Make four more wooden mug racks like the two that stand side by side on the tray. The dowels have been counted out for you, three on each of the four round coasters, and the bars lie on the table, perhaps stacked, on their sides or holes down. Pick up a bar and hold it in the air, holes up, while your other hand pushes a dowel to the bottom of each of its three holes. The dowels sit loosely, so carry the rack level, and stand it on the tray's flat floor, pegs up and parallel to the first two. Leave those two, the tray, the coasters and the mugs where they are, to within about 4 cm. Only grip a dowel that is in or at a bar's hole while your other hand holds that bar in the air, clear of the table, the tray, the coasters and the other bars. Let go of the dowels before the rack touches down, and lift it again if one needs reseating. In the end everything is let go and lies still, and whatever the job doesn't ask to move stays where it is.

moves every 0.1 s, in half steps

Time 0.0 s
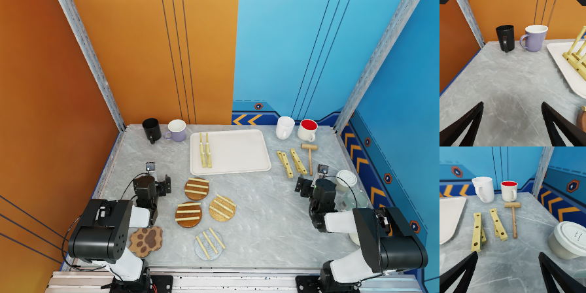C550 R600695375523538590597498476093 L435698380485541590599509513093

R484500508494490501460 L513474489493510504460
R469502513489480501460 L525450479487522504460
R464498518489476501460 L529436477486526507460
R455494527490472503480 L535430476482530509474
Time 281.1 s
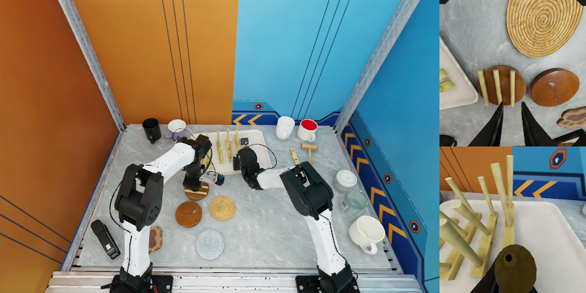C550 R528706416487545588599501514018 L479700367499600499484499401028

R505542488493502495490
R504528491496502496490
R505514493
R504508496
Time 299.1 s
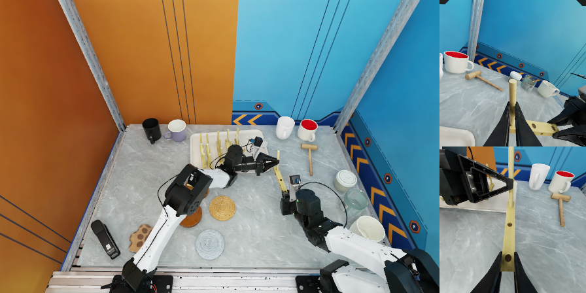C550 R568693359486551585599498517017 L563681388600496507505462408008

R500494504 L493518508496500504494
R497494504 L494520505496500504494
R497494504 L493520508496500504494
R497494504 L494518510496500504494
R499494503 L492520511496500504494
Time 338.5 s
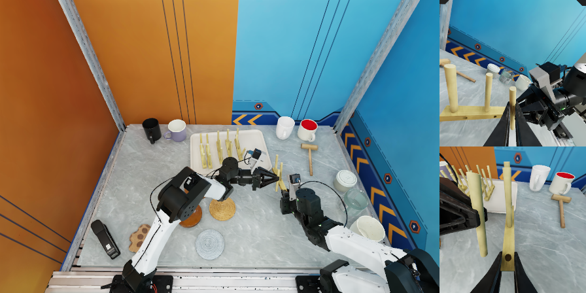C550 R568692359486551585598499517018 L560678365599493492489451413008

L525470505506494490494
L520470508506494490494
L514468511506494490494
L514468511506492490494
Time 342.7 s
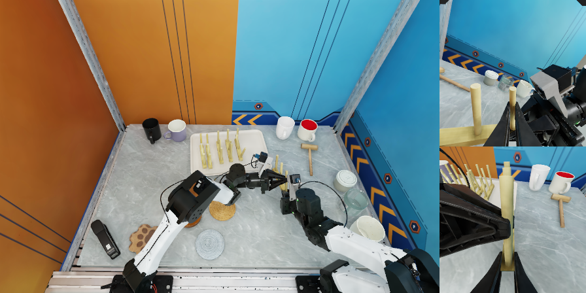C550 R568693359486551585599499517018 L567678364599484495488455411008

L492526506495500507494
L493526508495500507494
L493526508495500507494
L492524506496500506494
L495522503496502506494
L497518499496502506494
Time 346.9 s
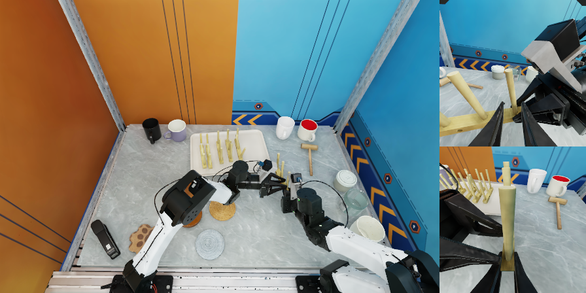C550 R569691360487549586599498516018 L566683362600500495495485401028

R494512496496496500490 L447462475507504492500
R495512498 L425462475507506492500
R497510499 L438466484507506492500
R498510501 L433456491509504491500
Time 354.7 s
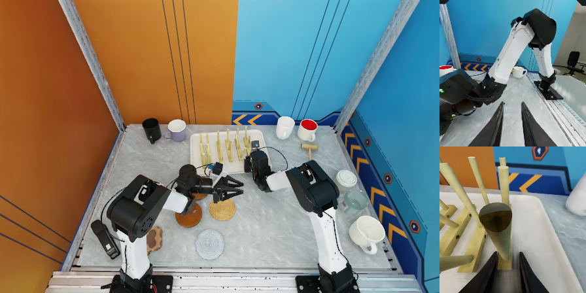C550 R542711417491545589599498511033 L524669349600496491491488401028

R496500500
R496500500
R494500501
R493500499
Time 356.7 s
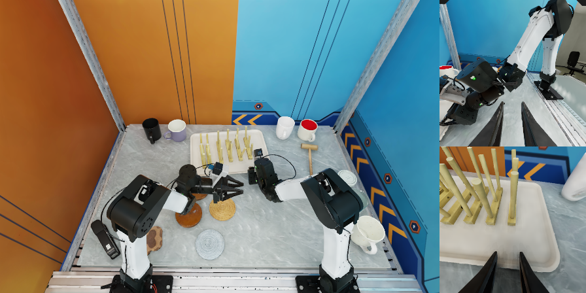C550 R543706397487555582598497518034 L524669349600496491491489401028

R501420515527510509500
R500422522527510509500
R500424527525510510500
R499426530527510509500
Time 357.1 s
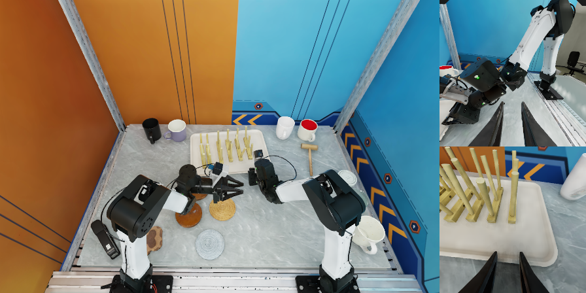C550 R543706395487555582598497518034 L524669349600496491491489401028

R499426530527510509500
R499426530527510509500
R496430529525508510500
R495442525520506508500
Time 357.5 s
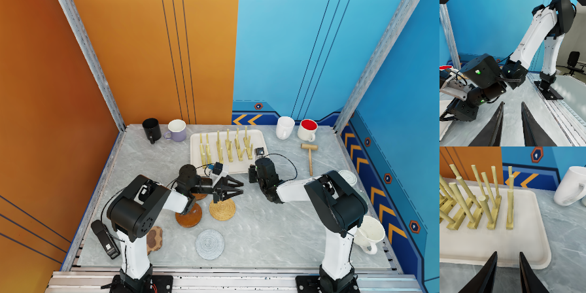C550 R544701397489550586599497514034 L524669349600496491491489401028

R495460521514504506500
R494476514509502504500
R496486509
R497496504
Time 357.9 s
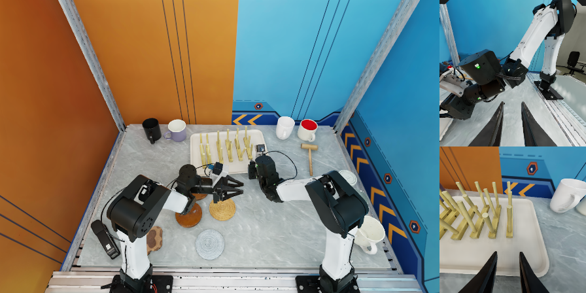C550 R543696399489545589599499513034 L524669349600496491491489401028

hold
hold
R499504498
R499504498
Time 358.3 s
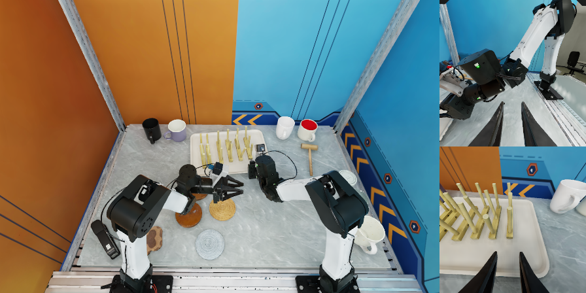C550 R543696400489544589599499513034 L524669349600496491491489401028

R499504498
R499504498
R499504498
R499504498
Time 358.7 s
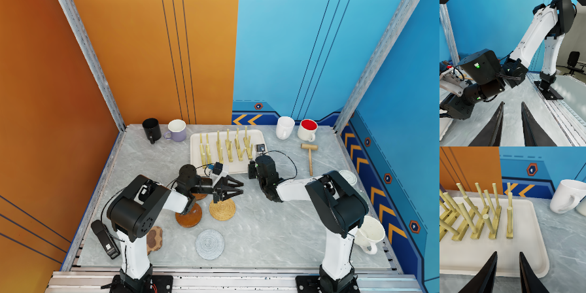C550 R543696400489544589599499513034 L524669349600496491491489401028

R499504498
R499504498
R499504498
R499504498
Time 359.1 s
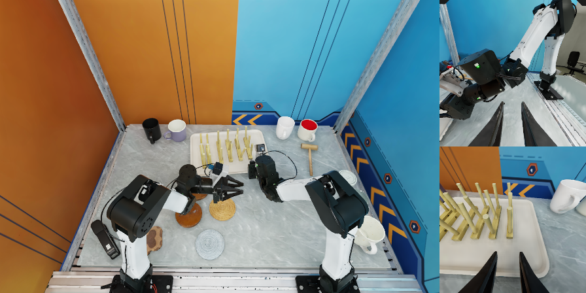C550 R543696400489544589599499513034 L524669349600496491491489401028

R499504498
R499504498
done
